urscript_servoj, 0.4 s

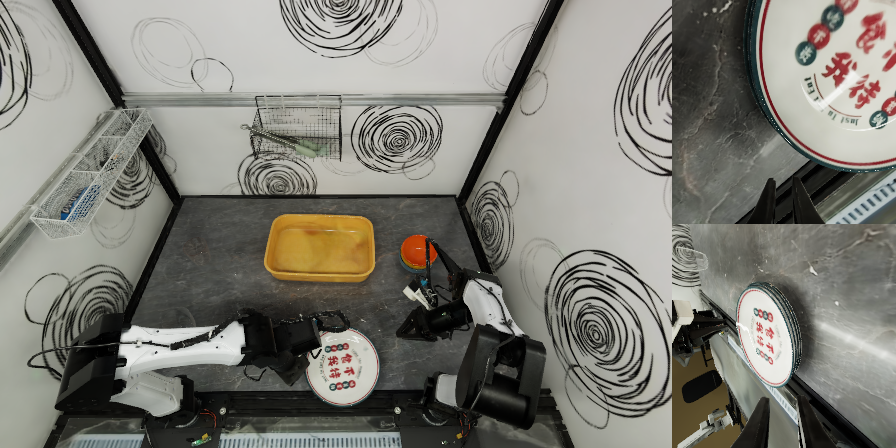R joints -20 77 45 -83 -43 -37, 149 -234 119, -8 74 -67, 12 -66 -74, 23. L joints -74 83 53 -49 -2 -30, 87 42 74, 9 -16 -98, -68 -73 6, 11. Camera -133 -57 883, 65 -1 -76, -1 -100 1
servoj([-0.3408, 1.3454, 0.7854, -1.4424, -0.7509, -0.6454]) # right
rq_move(191) # right
servoj([-1.2936, 1.4540, 0.9296, -0.8556, -0.0348, -0.5240]) # left
rq_move(225) # left

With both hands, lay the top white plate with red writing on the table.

servoj([-0.3145, 1.3272, 0.7216, -1.4931, -0.7946, -0.6768]) # right
rq_move(194) # right
servoj([-1.3296, 1.5128, 0.9785, -0.8409, -0.0591, -0.5657]) # left
